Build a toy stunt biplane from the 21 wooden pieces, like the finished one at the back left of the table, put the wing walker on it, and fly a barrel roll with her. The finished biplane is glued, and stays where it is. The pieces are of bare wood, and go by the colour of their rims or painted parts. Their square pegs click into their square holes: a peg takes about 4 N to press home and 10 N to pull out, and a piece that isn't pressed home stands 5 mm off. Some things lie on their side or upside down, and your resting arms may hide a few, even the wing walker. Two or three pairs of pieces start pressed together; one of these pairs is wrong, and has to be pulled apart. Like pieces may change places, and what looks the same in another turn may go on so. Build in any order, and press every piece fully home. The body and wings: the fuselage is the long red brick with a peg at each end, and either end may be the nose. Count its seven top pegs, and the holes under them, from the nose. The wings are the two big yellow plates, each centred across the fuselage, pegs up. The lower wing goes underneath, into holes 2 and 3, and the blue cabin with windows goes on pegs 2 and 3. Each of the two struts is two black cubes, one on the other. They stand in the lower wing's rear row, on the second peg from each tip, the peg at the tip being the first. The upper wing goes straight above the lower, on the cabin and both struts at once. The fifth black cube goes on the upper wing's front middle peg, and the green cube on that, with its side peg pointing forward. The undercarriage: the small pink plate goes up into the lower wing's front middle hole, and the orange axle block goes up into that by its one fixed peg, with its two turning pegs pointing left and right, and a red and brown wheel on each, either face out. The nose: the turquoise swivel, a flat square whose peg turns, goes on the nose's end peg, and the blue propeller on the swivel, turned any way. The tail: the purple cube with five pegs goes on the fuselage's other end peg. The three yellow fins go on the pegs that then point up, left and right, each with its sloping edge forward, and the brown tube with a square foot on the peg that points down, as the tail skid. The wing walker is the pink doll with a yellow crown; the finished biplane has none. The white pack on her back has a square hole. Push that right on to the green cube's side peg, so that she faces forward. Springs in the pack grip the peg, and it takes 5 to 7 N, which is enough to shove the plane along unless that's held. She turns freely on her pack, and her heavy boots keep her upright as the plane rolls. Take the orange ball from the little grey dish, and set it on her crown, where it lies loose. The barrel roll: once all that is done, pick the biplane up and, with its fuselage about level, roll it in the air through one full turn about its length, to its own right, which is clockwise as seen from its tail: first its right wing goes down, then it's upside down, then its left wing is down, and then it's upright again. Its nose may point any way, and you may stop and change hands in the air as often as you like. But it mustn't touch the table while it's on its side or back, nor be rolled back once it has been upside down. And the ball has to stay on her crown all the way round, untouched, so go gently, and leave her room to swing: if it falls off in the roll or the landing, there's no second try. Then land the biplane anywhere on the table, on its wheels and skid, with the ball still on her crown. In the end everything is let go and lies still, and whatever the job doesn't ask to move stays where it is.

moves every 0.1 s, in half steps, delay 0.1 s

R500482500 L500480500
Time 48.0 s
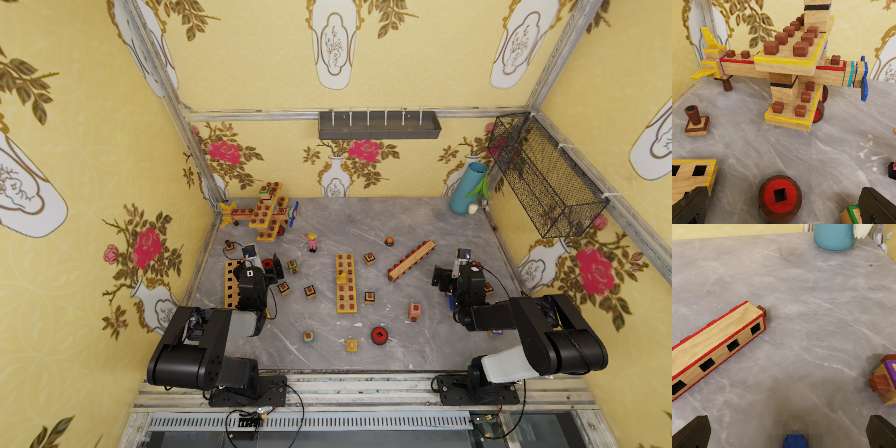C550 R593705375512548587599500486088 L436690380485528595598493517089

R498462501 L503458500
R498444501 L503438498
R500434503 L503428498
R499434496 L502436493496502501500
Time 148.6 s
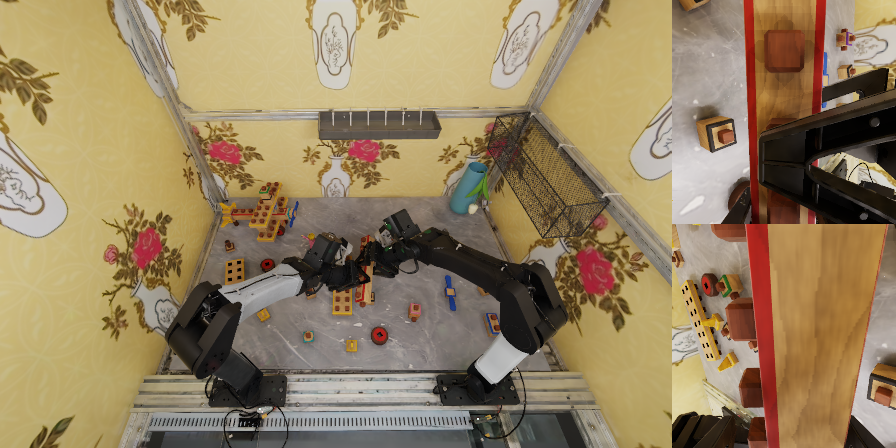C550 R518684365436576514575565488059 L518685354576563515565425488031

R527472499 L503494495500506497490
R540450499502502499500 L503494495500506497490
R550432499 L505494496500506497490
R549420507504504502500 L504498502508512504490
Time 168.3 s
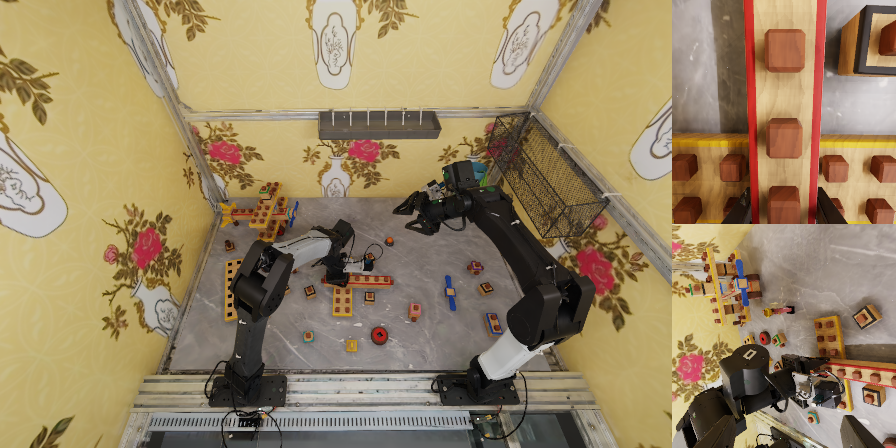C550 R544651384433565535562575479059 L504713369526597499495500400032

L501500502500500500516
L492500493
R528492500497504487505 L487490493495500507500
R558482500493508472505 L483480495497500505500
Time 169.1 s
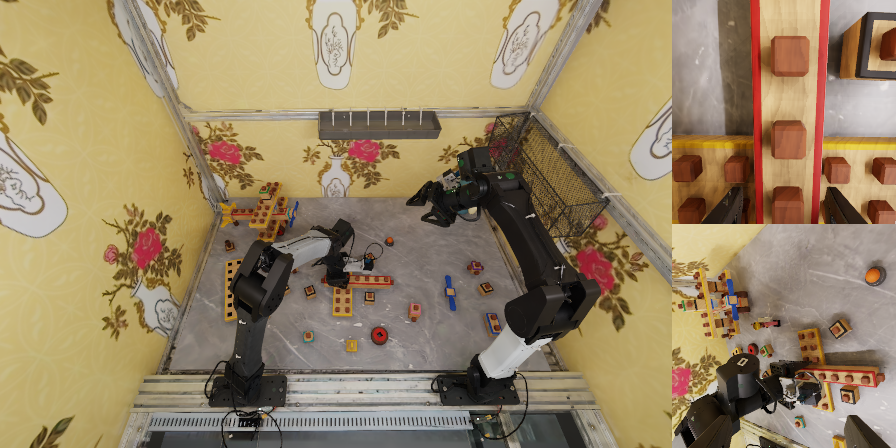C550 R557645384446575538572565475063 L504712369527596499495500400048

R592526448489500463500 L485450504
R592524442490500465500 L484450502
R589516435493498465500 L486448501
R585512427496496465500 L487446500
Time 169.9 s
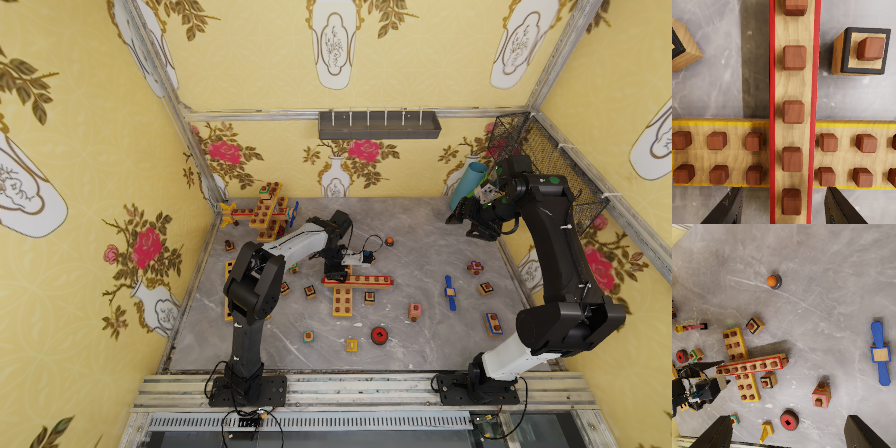C550 R581647371469588536585543470063 L503702370527596500496501400048

R568530418492492471500 L489456496
R564528416493492472500 L488458494
R560530417492490473500 L488458494
R557534414490490475500 L489464496498500501500
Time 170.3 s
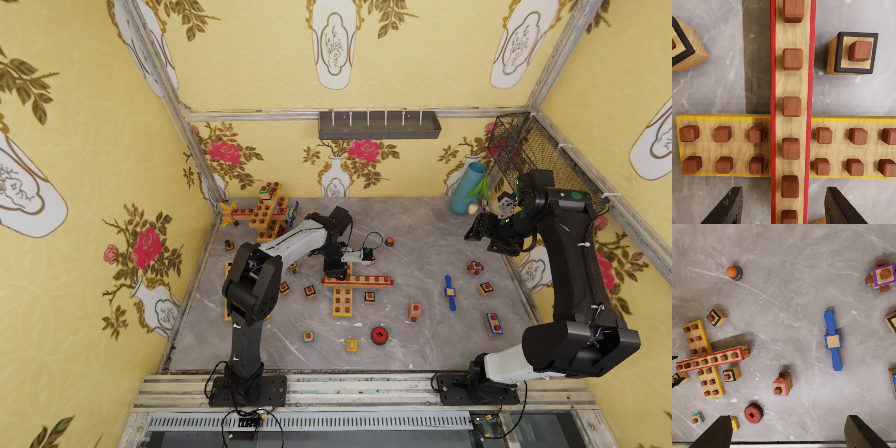C550 R592651360479591535590532470063 L503699370527596500496501400048

R551540413487490474500 L489470496
R547542412487490474500 L489478496
R543546412486488476500 L489482496
R540548412487488477500 L490482497
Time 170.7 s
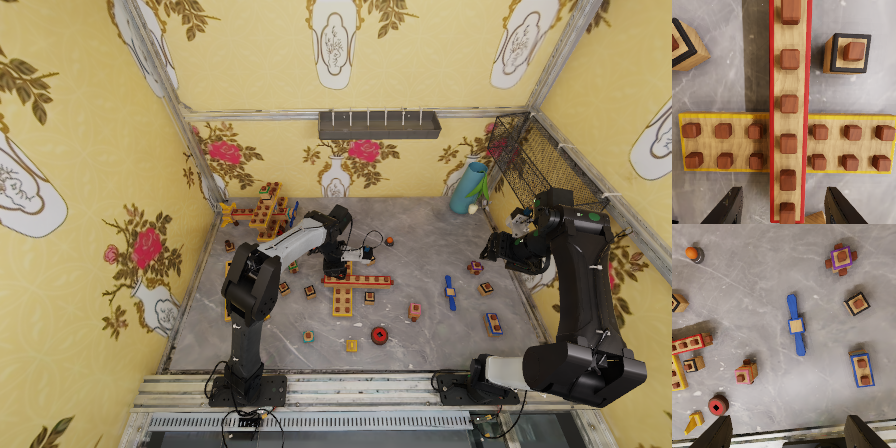C550 R601656347489594532593521471063 L503697370527596499496500400048

R537552412485488478500 L490482497
R531556414484488480500 L490482497
R530558418482486481500 L490480497
R528560419482486481500 L492482499
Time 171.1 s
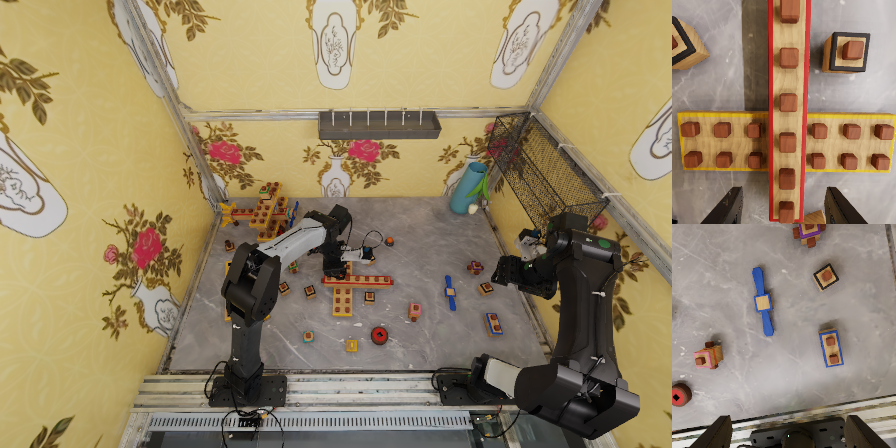C550 R606663334496596526596511473063 L502697369526596498496500400048

R526564423481486482500 L496484501
R524568427481484482500 L498490501
R522570431479482483500
R524576443479482486500
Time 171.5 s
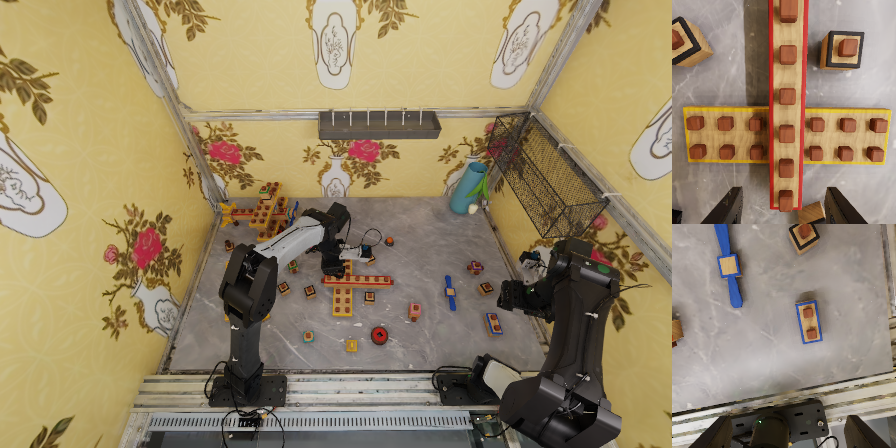C550 R609673323501598518597503476063 L501695369527596499495500400048

R524582453479480489500
R523584461478480492500
R525584490481480495500
R526580517483480498500
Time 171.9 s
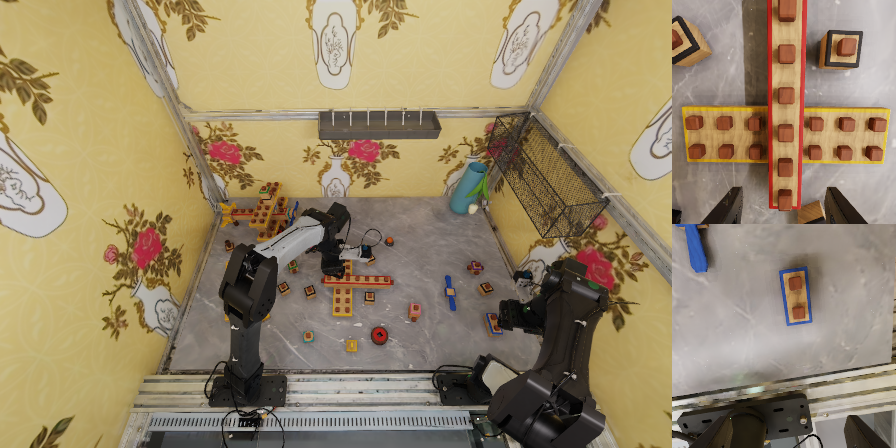C550 R611684317502600510598499482063 L501695369527596499495500400048

R529578536486480501500
R521556529490486500500
R514552524493488498500
R509544521496490498500
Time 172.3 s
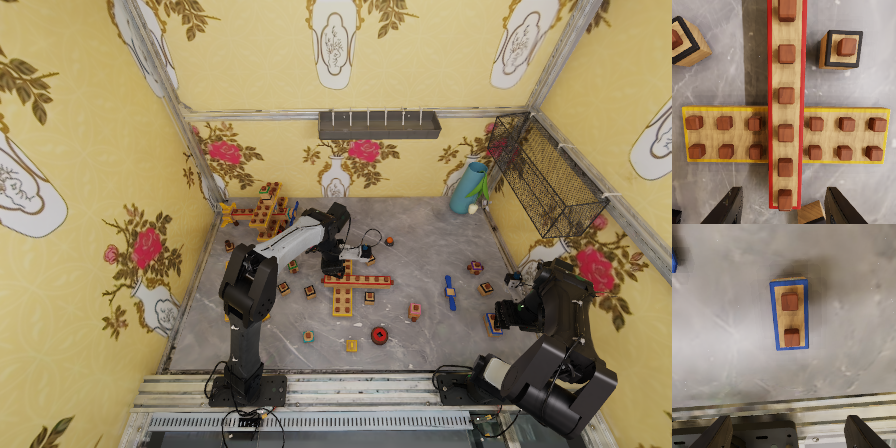C550 R616694323500600504599500489063 L501695369527596499495500400048

R501552514491490502500
R500550510490492503500
R499540506493492501500
R497534500494494499500
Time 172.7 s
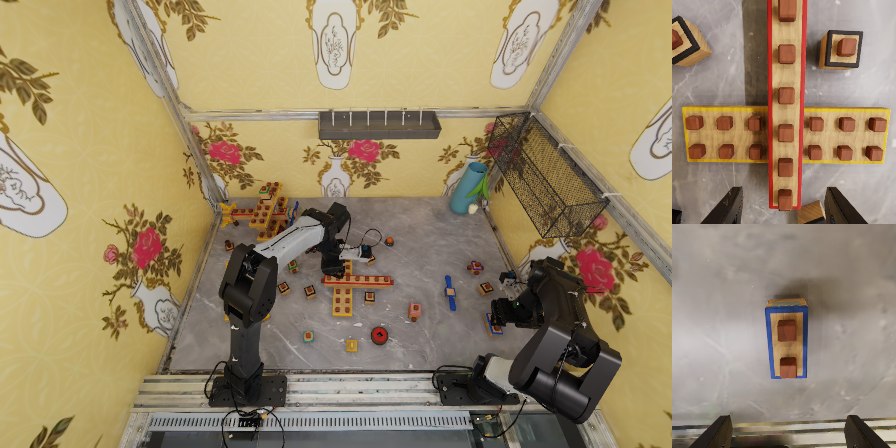C550 R617701326499600502600501492063 L501695369527596499495500400048

R495532494494496499500
R494532489493496501500
R493530488493496501500
R493530488493496501500
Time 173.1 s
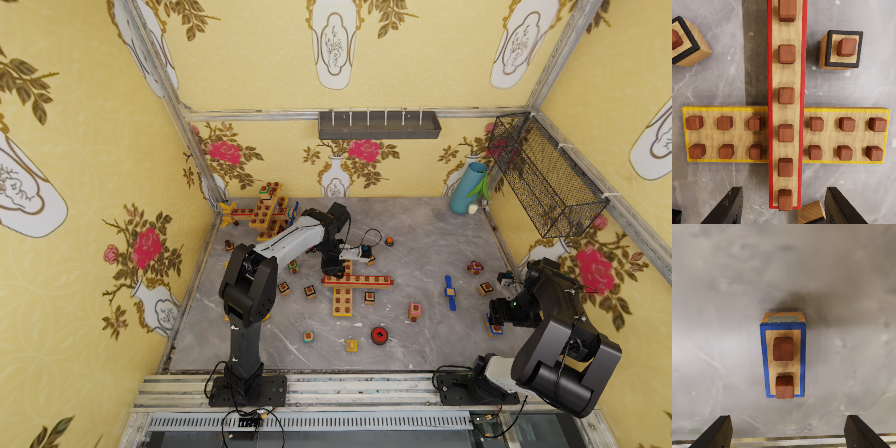C550 R617703327499600503600501492063 L501695369527596499495500400048

R492530486493496501500
R492526486493496501500
R490520485491498502500
R490516485491496502500
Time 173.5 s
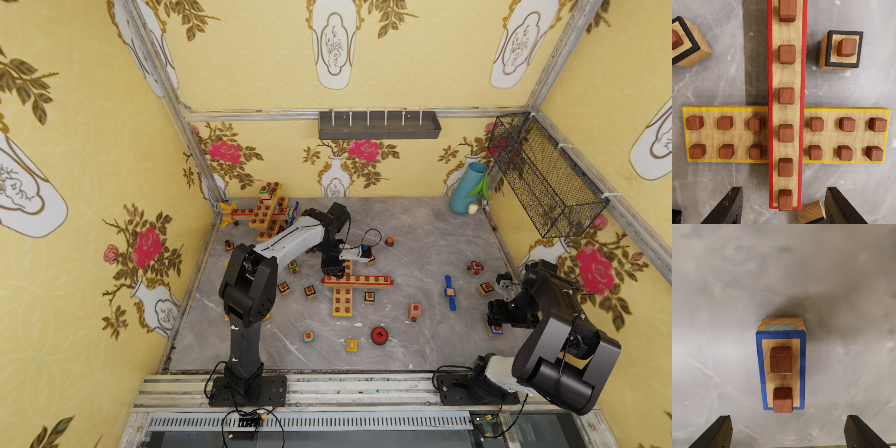C550 R618706328500600503600500492063 L501695369527596499495500400048

R489514483491496502500
R489512483491496502500
R488512481491496502500
R491510482491498502500
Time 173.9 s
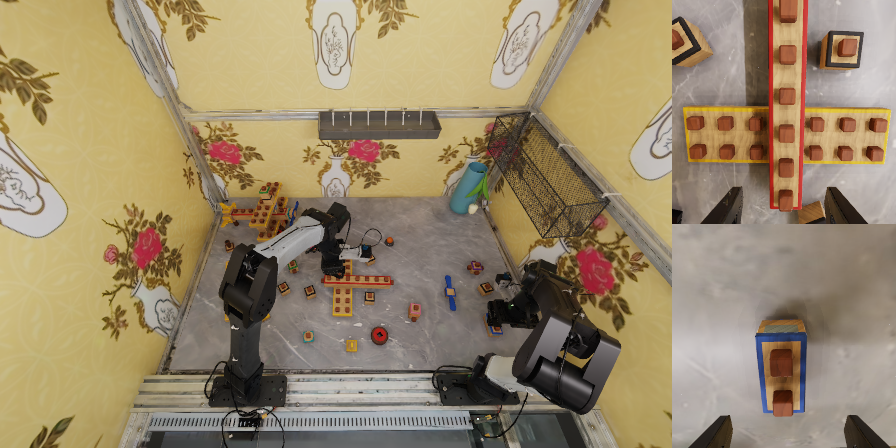C550 R617707327500600502600501493063 L501695369527596499495500400048

R494506487494498502500
R497502492
R499502496
R499502496
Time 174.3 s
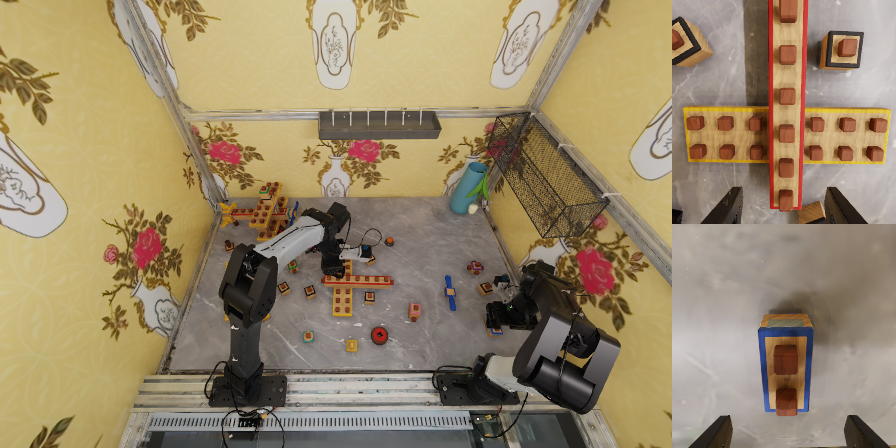C550 R617707327500600501600500494063 L501695369527596499495500400048

R498502497
hold
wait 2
R499514496
R497526492497500500500
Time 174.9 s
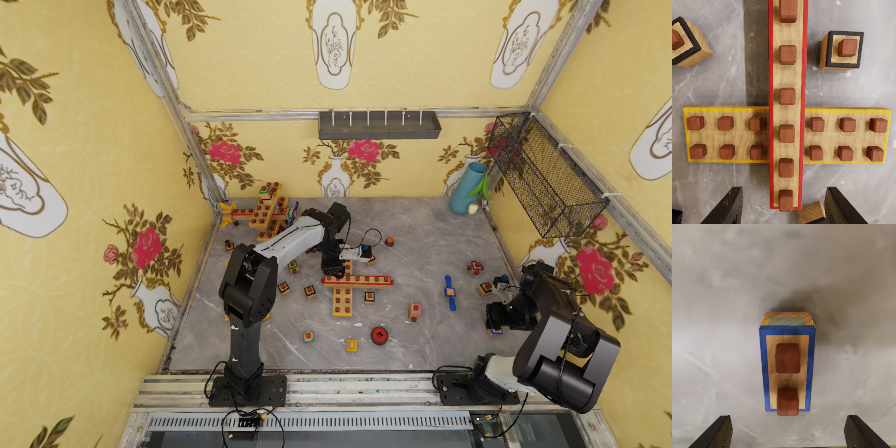C550 R617708326499600500600501494063 L501695369527596499495500400048

R499538496
R507540505
R510526513505500496500
R512524519508500494500
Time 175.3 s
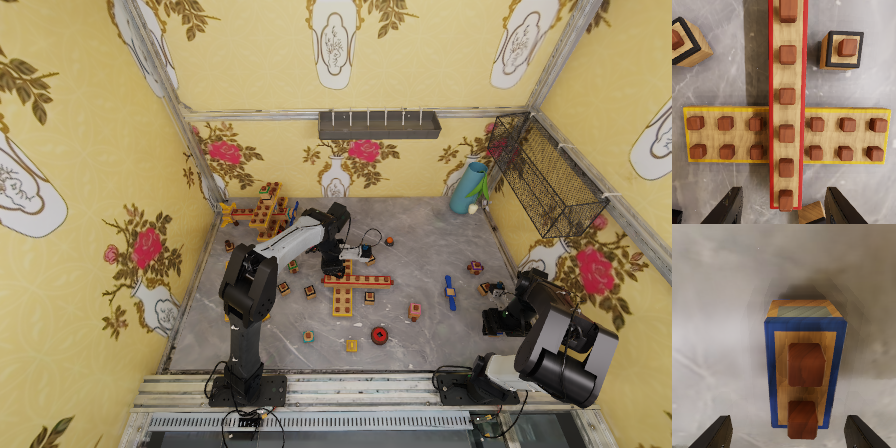C550 R615714323497600496600503494063 L501695369527596499495500400048

R512522519508500494500
R510524515506500495500
R508518514506500495500
R510516515506500495500
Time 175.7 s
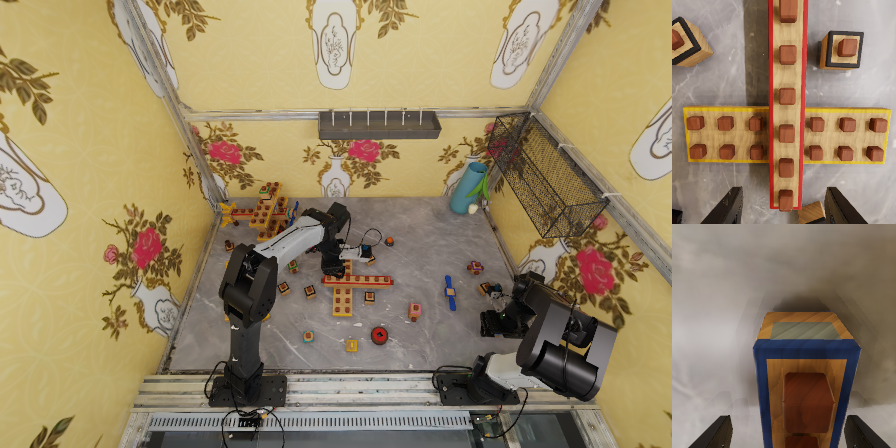C550 R615717324497600496600502494063 L501695369527596499495500400048

R508514514506500495500
R508512514505500496500
R510502515506500495500
R512494519506500495500
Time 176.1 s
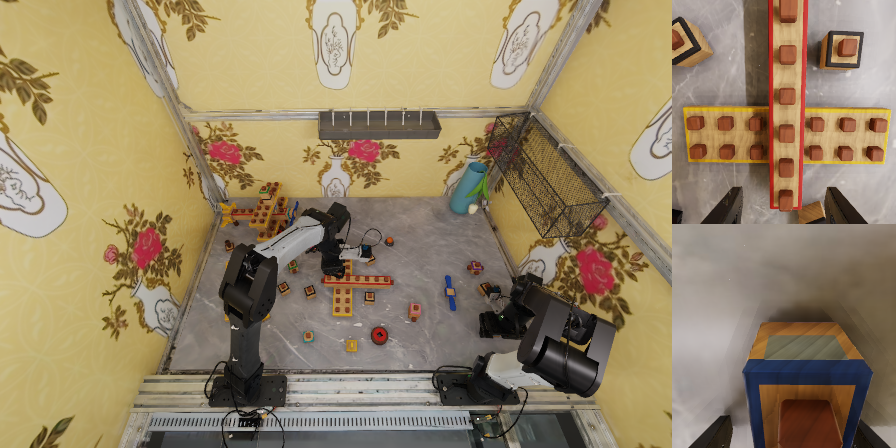C550 R616720324498600497600502494063 L501695369527596499495500400048

R511492517506500495486
R510492515506500495486
R508492514505500496460
R508494514505500496460
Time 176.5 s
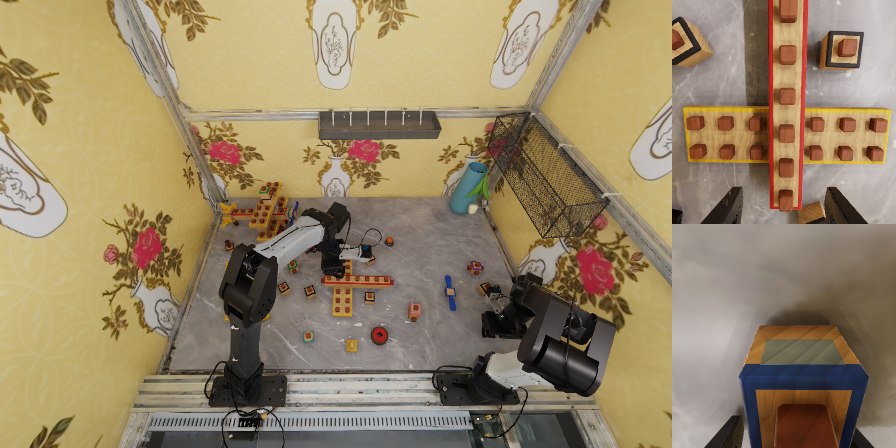C550 R616720324498600497600502494034 L501695369527596499495500400048

R508494514505500496466
R508494514505500496470
R508494514505500496470
R508494514506500498470
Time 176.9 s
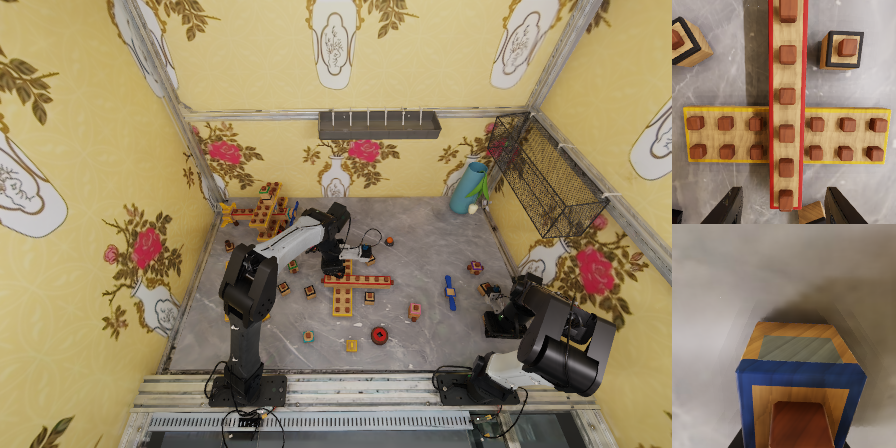C550 R616720324498600497600501495031 L501695369527596499495500400048

R507494512506500498490
R505496509
R501498504
hold
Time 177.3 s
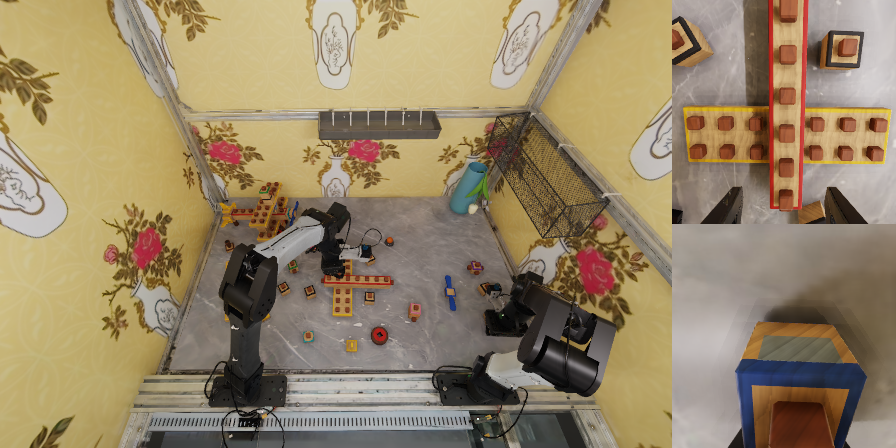C550 R617719325500600499600500495031 L501695369527596499495500400048

hold
R501478502 L487490516502494499500
R501460502 L474478531505486493500
R502446493502512499490 L456468548508478491500
R494444477498522501490 L444462552509476488500
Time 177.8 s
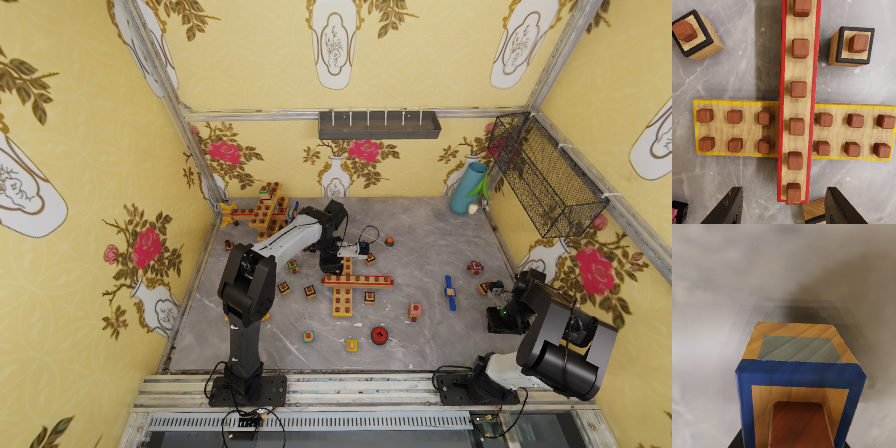C550 R618714328502600503600498494031 L497694374527596502501502400048

R494448464500530497490 L443450550510474487500
R496450460503534495490 L444440549513476484500
R490446487508512494490 L446432545515476483500
R481442515509488493490 L447432542515476483500
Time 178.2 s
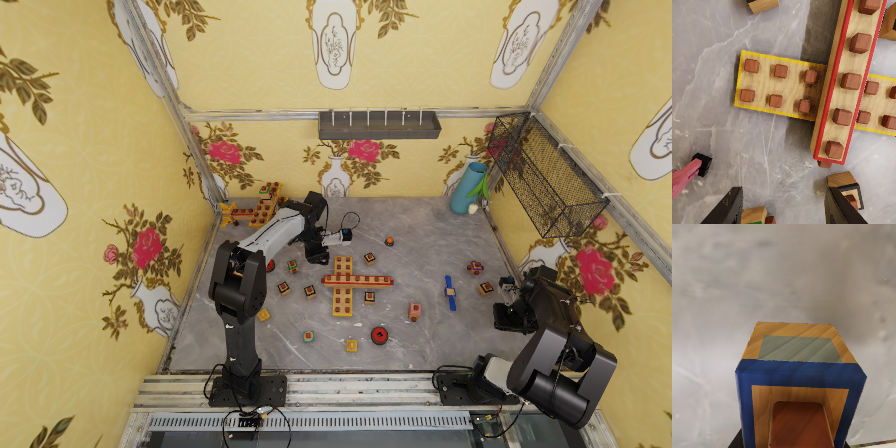C550 R618706326506600508599495484031 L487691381529595508514504401048

R468444533508468494490 L446434538515476483500
R458446541508458494490 L443436535515478483500
R450450534508456497490 L441436531515478483500
R446450532506454498490 L439434533515478483500
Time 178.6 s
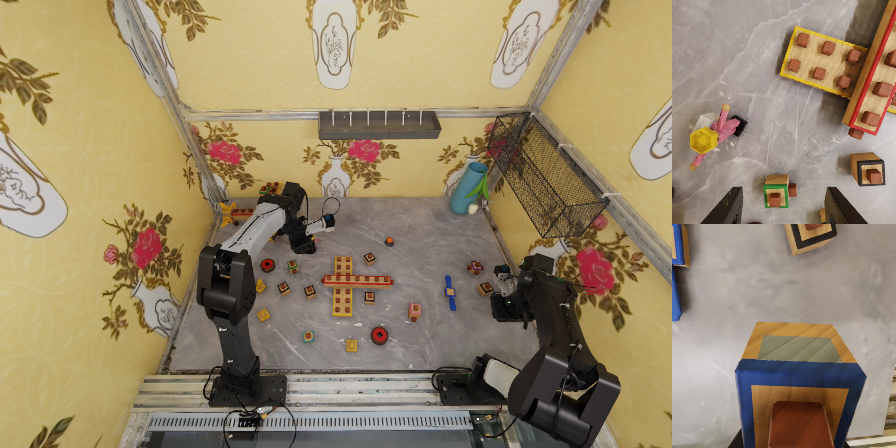C550 R613695333509598517600490501031 L474684389531593518530509405048

R441450529506452498490 L440432530518478484500
R435450528506452498490 L441432526519478485500
R431452526506452501490 L448438518517480486500
R431452526504452502490 L454442516516484488500
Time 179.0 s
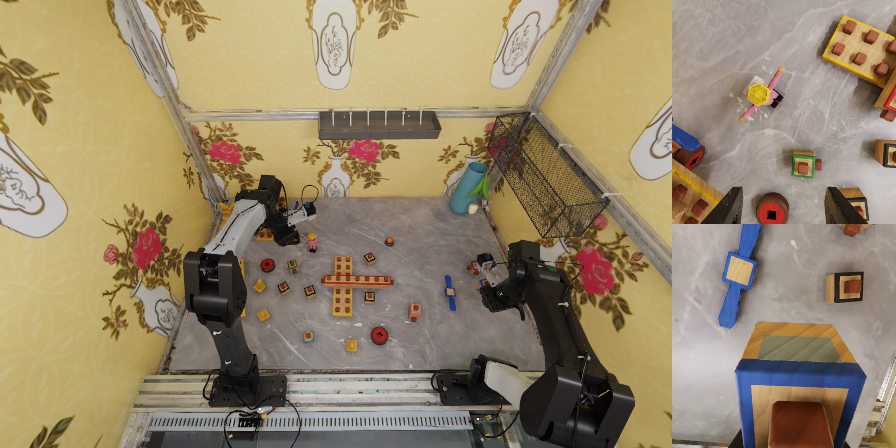C550 R604686339507597525595486527031 L462677394532590528543513411048

R451468516501466502490 L475454510513490490500
R449470520500468503490 L483460508513494490500
R443472522497466502490 L487460506511494491500
R447472524497468502490 L489460506511494491500
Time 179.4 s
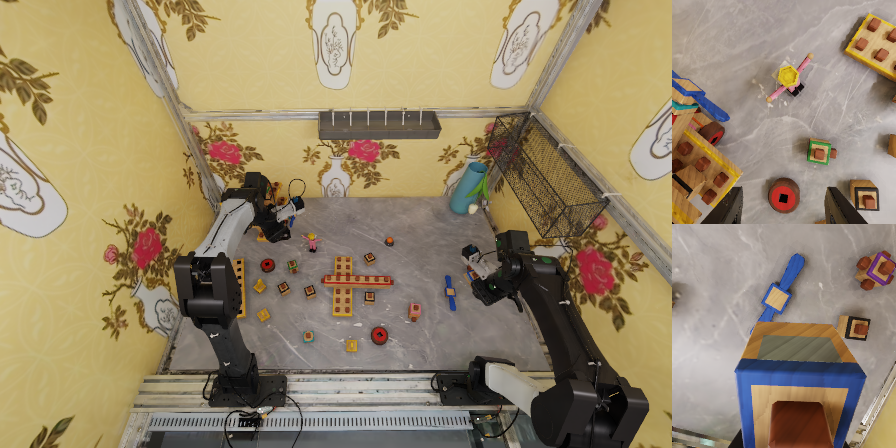C550 R595679343502596528588485544031 L456675395532589532549514414048

R443470527497468502490 L488460504511494491500
R441472529494468502490 L490460503511496491500
R438474531494466502490 L492460503512496493500
R435478534493468501490 L498464501512498493500
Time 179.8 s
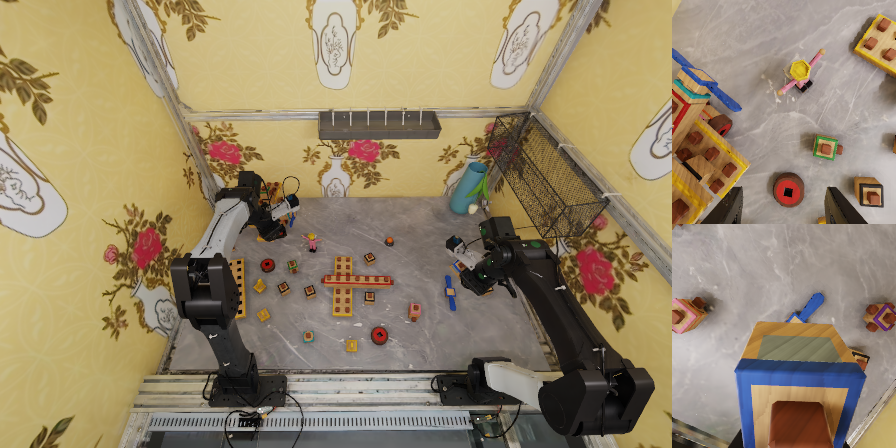C550 R588674348498596528580484558031 L453674396532589534552514416048

R432482533490468500490 L506468501511500494500
R426482538490468500490 L508472501508500494500
R424488540489470499490 L507476499508500494500
R423494538489472499490 L509476498508502494500
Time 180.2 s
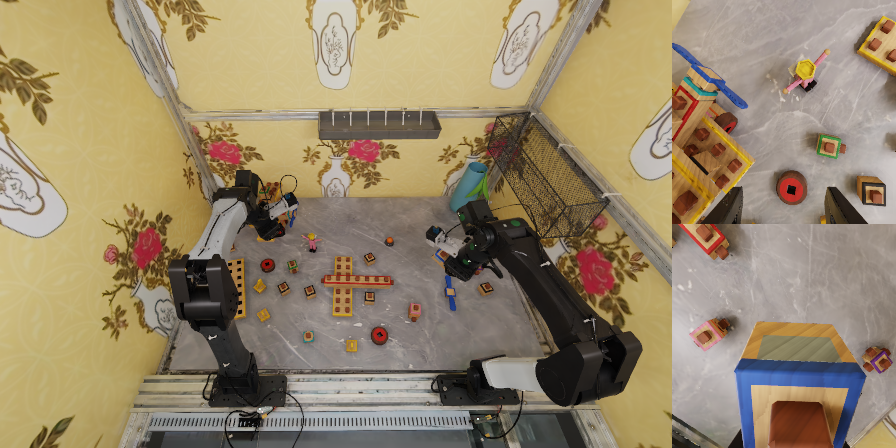C550 R575669356493596525567485572031 L452673396531588536553515416048

R422500536488472497490 L507476499508502494500
R447506524489480499490 L507476499508502494500
R446512522489482496490 L507480499506500495500
R441516521488482497490 L504486499
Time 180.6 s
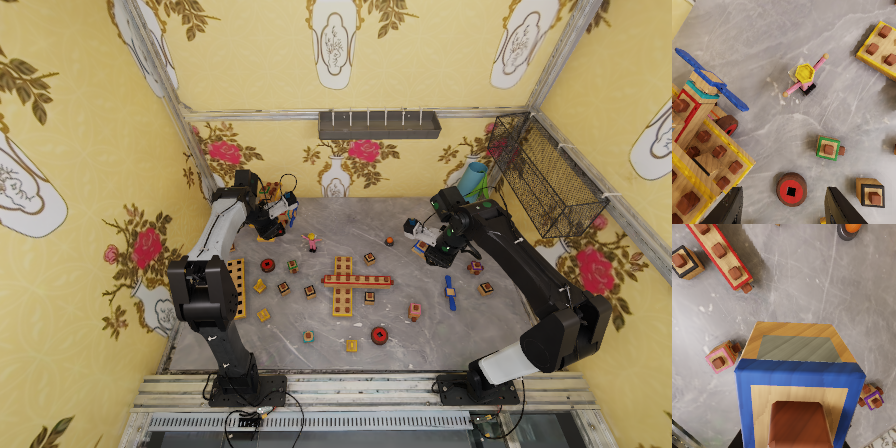C550 R565668362492597522558487580031 L453671396533587537553516416048

R421518529486478496490 L503494500
R442518523489484496490
R444524516488486494490 L500506500
R442528513488484494490 L500506500
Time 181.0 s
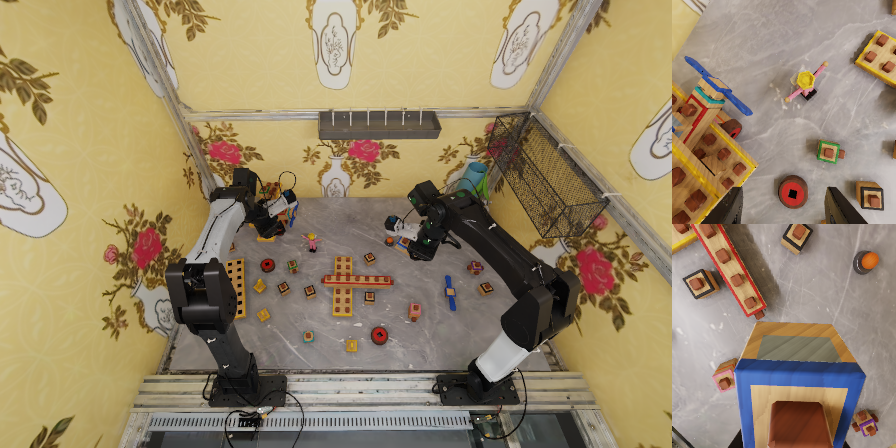C550 R554669367491598517549490586031 L453669396534586539553517417048

R424532520488482491490 L500506500
R444532513489486493490 L500506500
R448536508488486491490 L500506500
R445538505489486493490 L500506500
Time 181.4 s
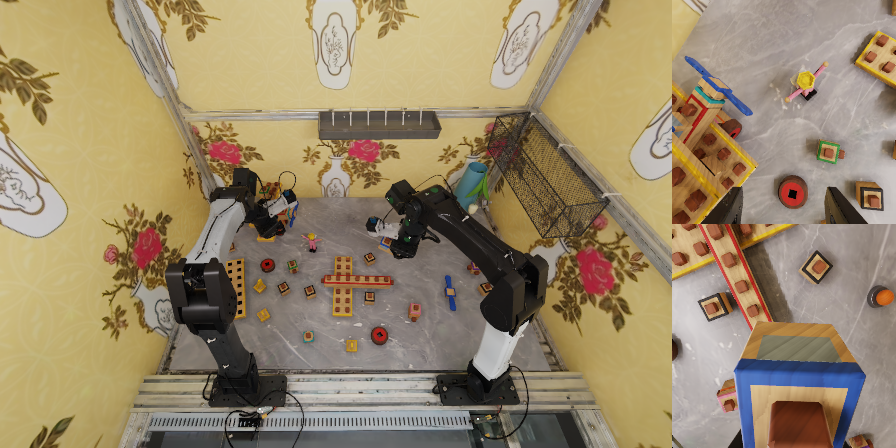C550 R543673370492599512541492591031 L453669396534586539553517417048

R429542510489482493490 L500506500
R442540505489486493490 L500506500
R446546499490486490490 L500506500
R445546495490486490490 L500506500
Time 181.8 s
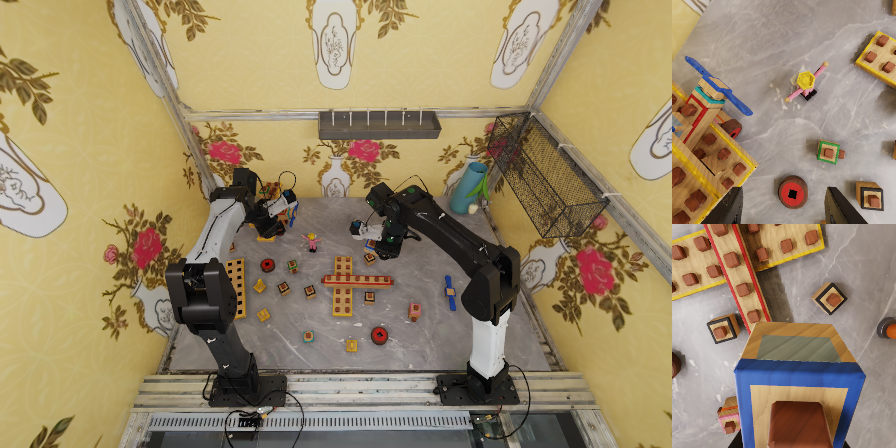C550 R532677372493599509533494594031 L453669396534586539553517417048

R432552495490482490490 L500504500
R447548494490486490490 L500506500
R451552490490484490490 L500504500
R450554488490484490490 L500504500
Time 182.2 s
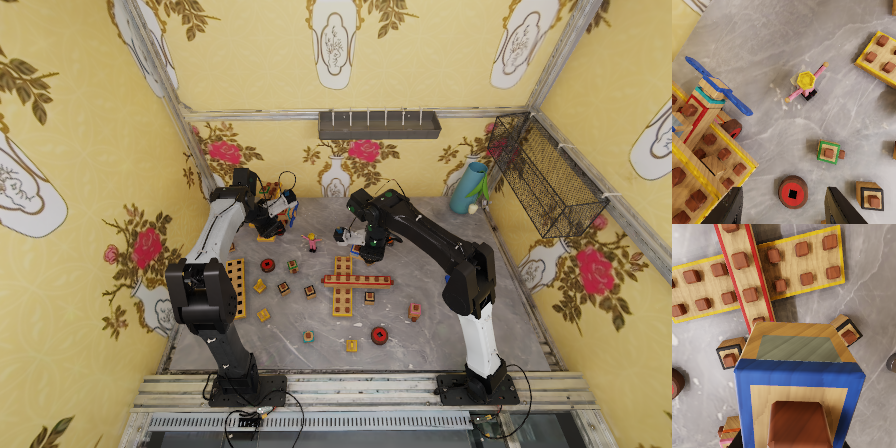C550 R522682372494600507525495597031 L453669396534586539553517417048

R439560487490480490490 L499504498
R450554486490484490490 L499504498
R461560483491482489490 L500504500
R473558485491482489490 L500504500
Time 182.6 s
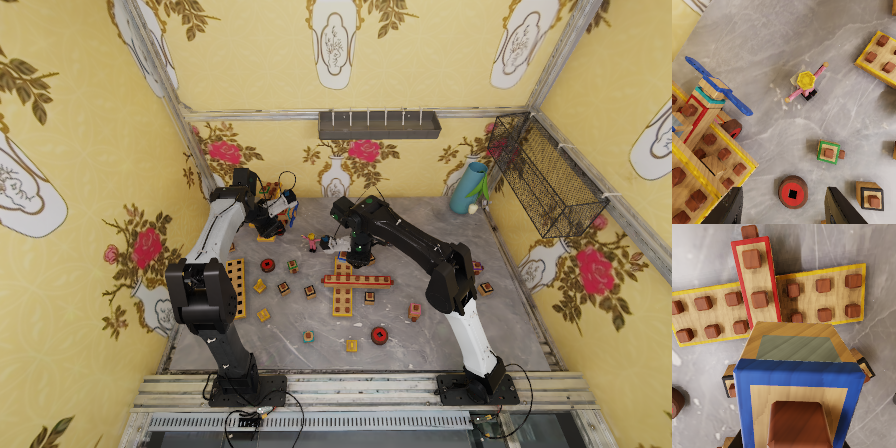C550 R512689371496600504516496599031 L453669396534586539553517417048

R474556490493480491490 L499504498
R473556491492480493490 L499504498
R480548491492484493490 L500504500
R489544493495490494490 L500504500
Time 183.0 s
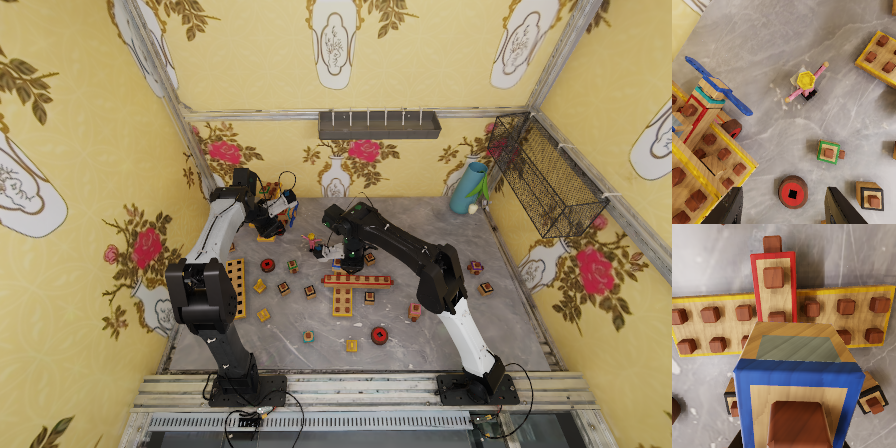C550 R509694370498600502509498600031 L453669396534586539553517417048

R495540497496494495490
R498542497496496495490
R501548494495496494490
R504548492495496494490
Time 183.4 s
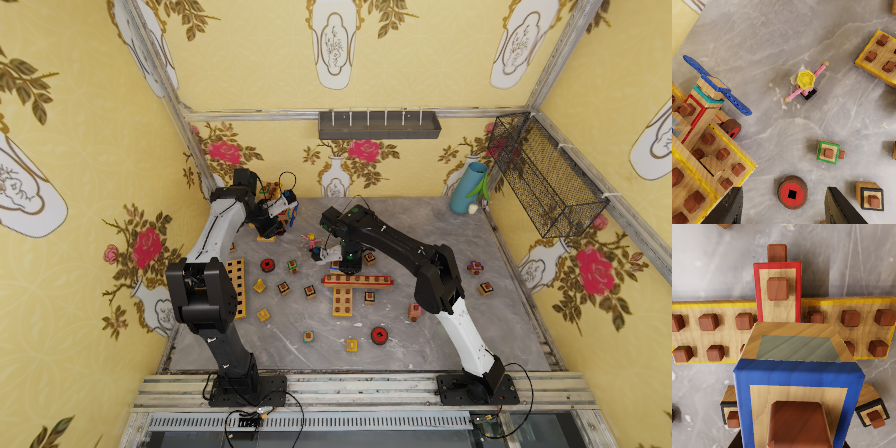C550 R508696370498600502506498600031 L453670396534586539553516417048

R504550492495496494490
R504546492495496494490
R501534494496498495490
R501528494496498495490
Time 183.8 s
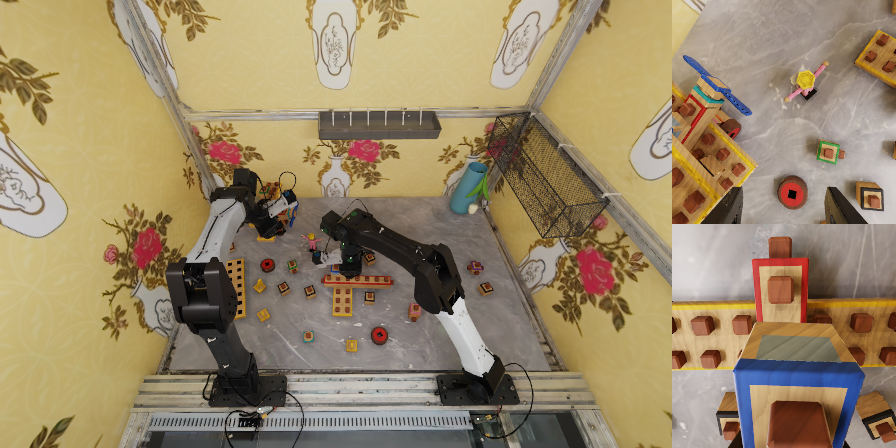C550 R508700370499600501505499600031 L453670396534586539553516417048

R501526492496498495490
R504526489493498495490
R505526491493498495490
R505526491495498494490
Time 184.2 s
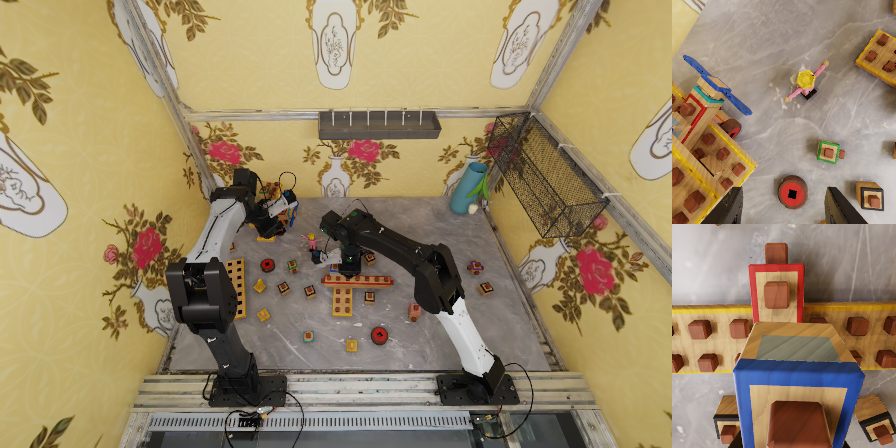C550 R508700370498600502505498600031 L453670396534586539553516417048

R505524491495498494490
R504520492496498495490
R502516496
R502508499
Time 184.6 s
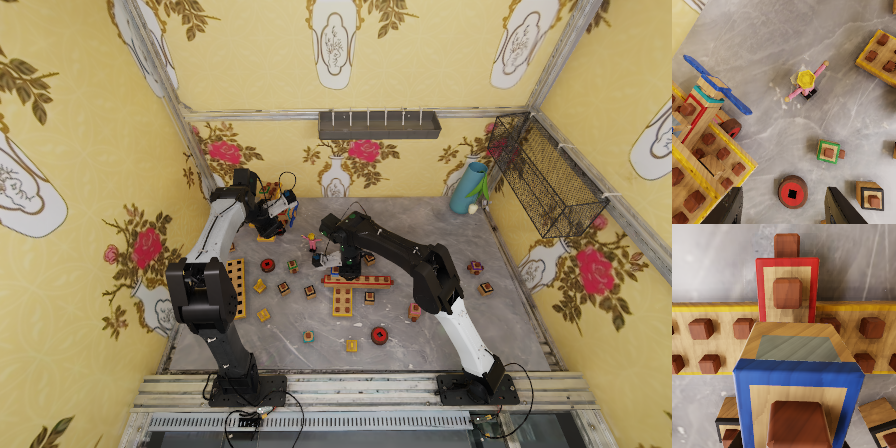C550 R508702369500600500505500600031 L453670396534586539553517417048

hold
hold
hold
hold
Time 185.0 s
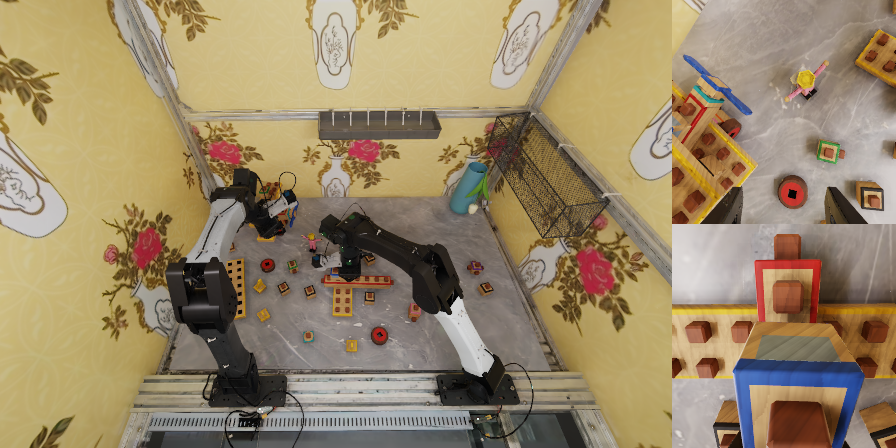C550 R508703369500600500504500600031 L453670396534586539553516417048

hold
R506498501499500498490
R514500502499498496490
R518500501501496494490
R521502501499496493490
R518500501499498496490
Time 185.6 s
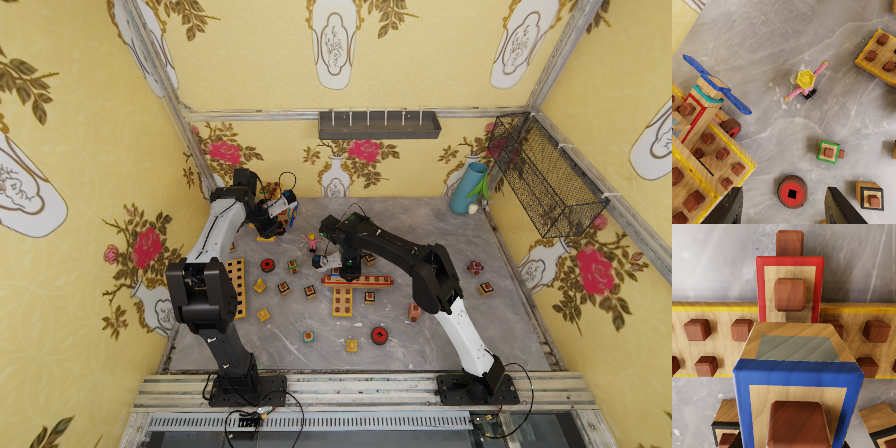C550 R509704369502600500502500600031 L453670396534586539553516417048

R512494503
R510492500
R510492503
R508490504
